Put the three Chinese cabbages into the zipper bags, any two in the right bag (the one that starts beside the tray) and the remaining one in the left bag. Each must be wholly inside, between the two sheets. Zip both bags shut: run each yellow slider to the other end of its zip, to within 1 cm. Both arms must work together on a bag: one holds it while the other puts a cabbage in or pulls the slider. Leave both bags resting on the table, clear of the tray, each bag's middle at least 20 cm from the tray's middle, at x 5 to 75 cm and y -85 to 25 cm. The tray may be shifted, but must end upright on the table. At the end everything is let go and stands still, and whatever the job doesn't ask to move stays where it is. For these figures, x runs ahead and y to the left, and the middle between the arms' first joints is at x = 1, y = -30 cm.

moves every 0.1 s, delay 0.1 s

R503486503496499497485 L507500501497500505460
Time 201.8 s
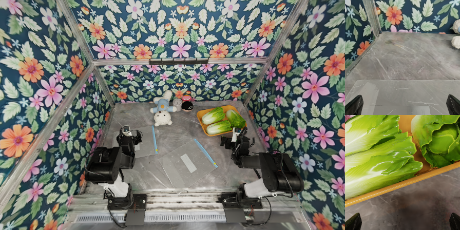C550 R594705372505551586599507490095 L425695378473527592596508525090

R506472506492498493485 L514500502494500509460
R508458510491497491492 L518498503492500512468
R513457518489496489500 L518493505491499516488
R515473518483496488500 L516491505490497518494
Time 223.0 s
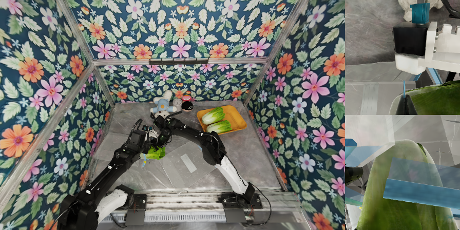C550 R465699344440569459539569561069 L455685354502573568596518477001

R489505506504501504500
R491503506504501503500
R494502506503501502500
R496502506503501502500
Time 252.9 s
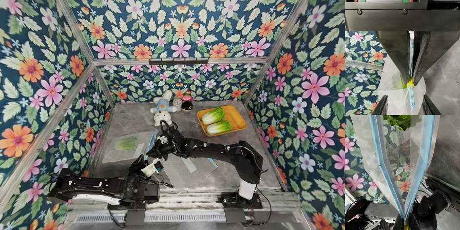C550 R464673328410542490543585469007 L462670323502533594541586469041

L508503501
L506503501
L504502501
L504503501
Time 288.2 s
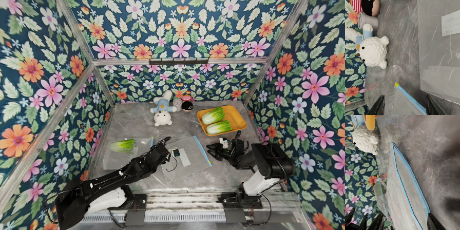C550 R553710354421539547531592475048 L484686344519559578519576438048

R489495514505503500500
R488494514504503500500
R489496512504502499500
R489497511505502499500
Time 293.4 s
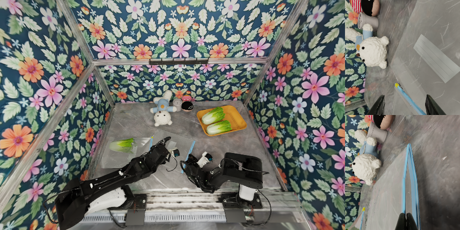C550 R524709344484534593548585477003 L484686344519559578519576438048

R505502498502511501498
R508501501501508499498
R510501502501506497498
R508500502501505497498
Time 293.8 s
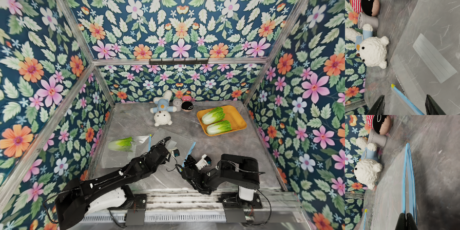C550 R524709343488533594544587475003 L484686344519559578519576438048

R507500502501504497498
R506500502501504497498
R504500502501503497498
R503500502500502498498
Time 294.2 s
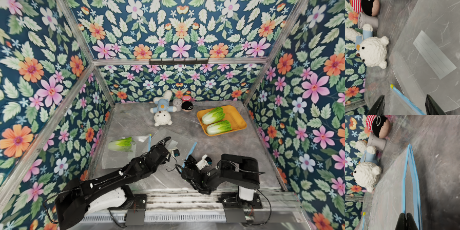C550 R525709343491532594544586475003 L484686344519559578519576438048

R502500501
hold
hold
hold
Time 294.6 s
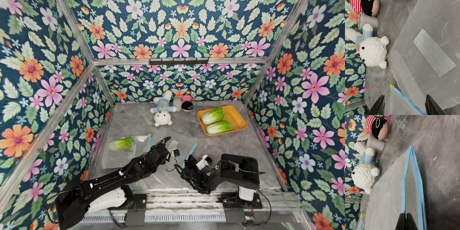C550 R526710343493532594545585474003 L484686344519559578519576438048

hold
hold
R500497499501500500540
R501495498501500500540
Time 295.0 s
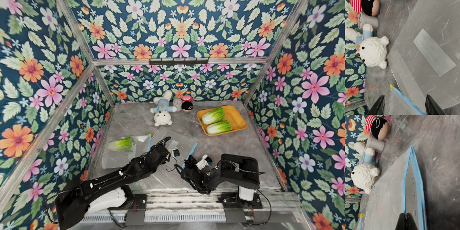C550 R526710343493532594545585474016 L484686344519559578519576438048

R507490497500500500540
R511485496500499501540
R520477497501495498535
R528476498502491493515
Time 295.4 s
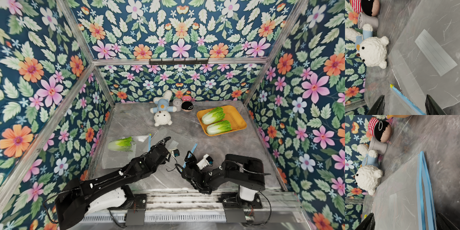C550 R528705342492531595544587476082 L484686344519559578519576438048

R527478504502485487500
R521479511503481485500
R512480515504476484500
R507481515504473482500
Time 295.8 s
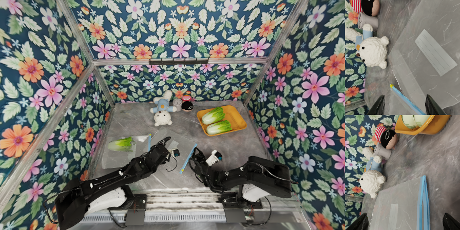C550 R540698346487530595555581482083 L484686344519559578519576438048

R503479515505470482500
R501479514506469482500
R500483512505467481500
R500490510504466479500
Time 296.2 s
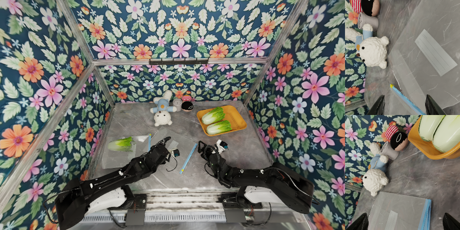C550 R547689354475528593568573497083 L484686344519559578519576438048

R499494509503466479500
R497494509504465480500
R494491509505464482500
R493488509506464483500
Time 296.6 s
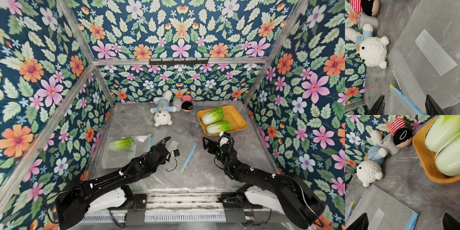C550 R554688361462534586580559512083 L484686344519559578519576438048

R493488509507464483500
R494492509506464483500
R497495509506465484500
R499496509506465484500
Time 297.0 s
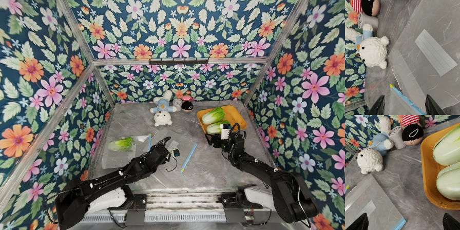C550 R558686368449539576583544533083 L484686344519559578519576438048

R500496509507466485500
R501496508507466485500
R502497507507467486500
R504498507507467486500
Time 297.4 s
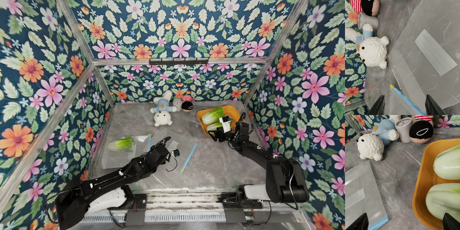C550 R563684377438547563577527557083 L484686344519559578519576438048

R503500504506470488500 L514502499502499503500
R502502501505472489500 L529504499504498505500
R500503497503475492500 L537506500506497506500
R501503497503477493500 L536504503509493505500
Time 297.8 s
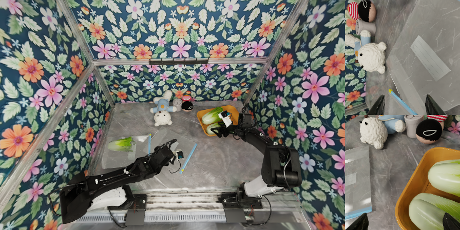C550 R567684381433553552568515572083 L493688342520560578512577437048

R503502498503478493500 L534500505511491504500
R503502498503479494500 L533497506511490503500
R503502499503479494500 L533498505511491503500
R503503498503479495500 L533500505511491504500
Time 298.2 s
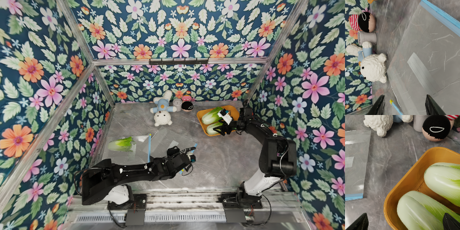C550 R570685385432561541555504584083 L508689342514554583508583444048

R503503497502480495500 L530502504511491505500
R504504497502480495500 L531504503511491506500
R504504497502480495500 L529506502510491508500
R505506497502482494500 L527506502510492509500
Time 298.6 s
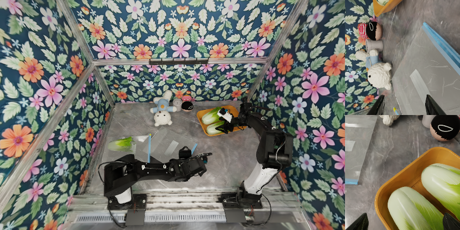C550 R573685387432566533542497591083 L521690342509549587508587451048

R507508497501481493500 L526509502510492510500
R508509497501481492500 L524511502511492511500
R506508498501483494500 L517511502510492511500
R507509496500483494500 L508517502508494510500
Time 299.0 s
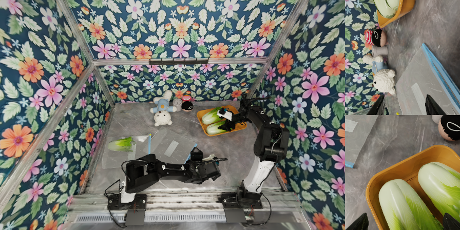C550 R576687391436572526525489596083 L535693341504542590505590457048

R507509496500483494500 L500519503507494508500
R507508497500484495500 L498520504506495507500
R505508495499486496500 L496520504505496506500
R503507493498488497500 L492518505504497505500
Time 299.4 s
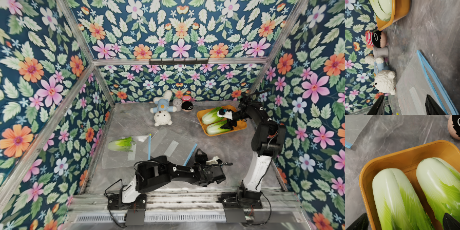C550 R580689392441578518509484598083 L537698341500540592501592460048

R502506494498490499500 L491515505504497503500
R500506494498492500500 L490515504504497503500
R499506495498493501500 L488519504503497505500
R499505495498494501500 L487521504503497506500
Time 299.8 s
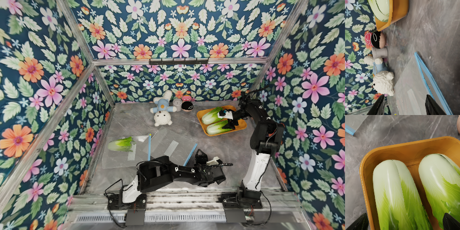C550 R581690392444581515500482598083 L538699342501539592503592461048

R499505497498494501500 L486522504503497506500
R498504496497495502500 L486519504503497506500
R497504496497496503500 L487516504503497506500
R495504494496497504500 L488512504503497505500
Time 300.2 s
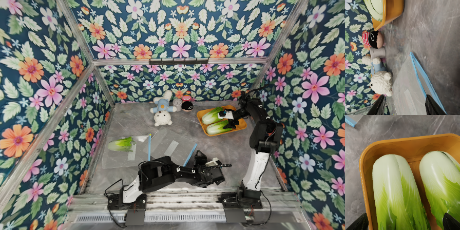C550 R582690393446583514497482598083 L537702341501540592503592460048

R495503494497498505500 L487511504503497505500
R494503495497498505500 L487512504503497506500
R494503495497499505500 L487512504503497506500
R494502496497499505500 L489510504502498505500
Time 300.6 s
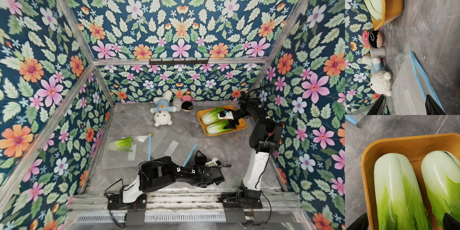C550 R582691392446583512495483598083 L536703342499538592501592462048

R495500497498499505500 L492506503502498503500
R496498498499500504500 L496500502
R498497500 L500498501
R499497501
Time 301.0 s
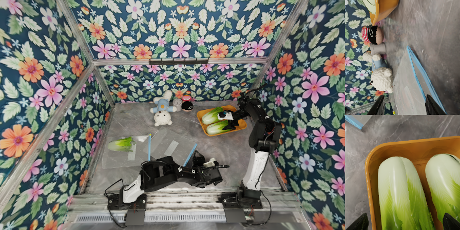C550 R581692391443581510495485599083 L534705343496537593499593463048

hold
hold
hold
R502508504497500499500 L500507503499499500500
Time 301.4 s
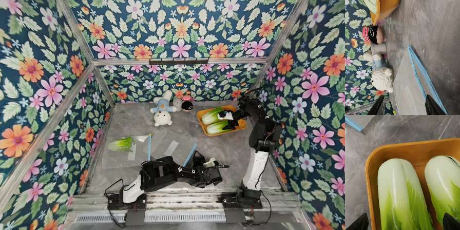C550 R581691392442581510495485599083 L534705343496536593499593463048

R503517508493500498500 L500514506499496500500
R503527510489501498500 L498515509500495499500
R503534507486501497500 L497511512500494498500
R502532502487501496500 L495502513500494498500
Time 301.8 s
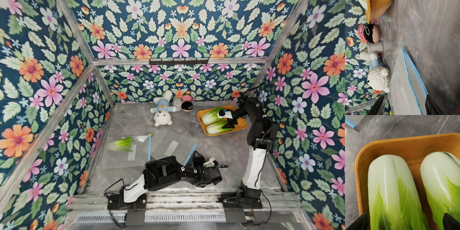C550 R582698397441581505496491600083 L533710345492537592501593463048

R501526500491500496500 L495497515500494497500
R500521499494500496500 L495496515501494497500
R499520500496500497500 L494498514500495498500
R499521502497500497500 L494499511501493495500
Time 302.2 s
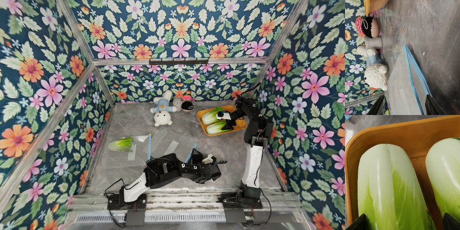C550 R583702397442581501497496600083 L531710350488537592506593464048

R499524504498499497500 L494499507501492493500
R498523505499499497500 L495499504502492491500
R498517505500499496500 L493499503502490489500
R499511504501499496500 L490499503503487486500
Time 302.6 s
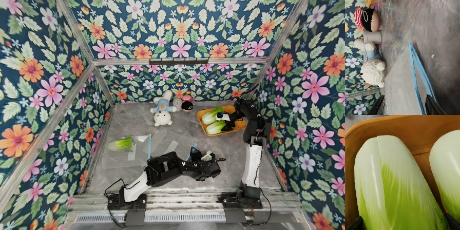C550 R583707397441581499497499600083 L530710351484537592516593466048

R498509503501499496500 L492499503502489489500
R498509502500499496500 L490499503503488488500
R498509501500499496500 L488499502503487487500
R498509501500499497500 L490499502503489489500
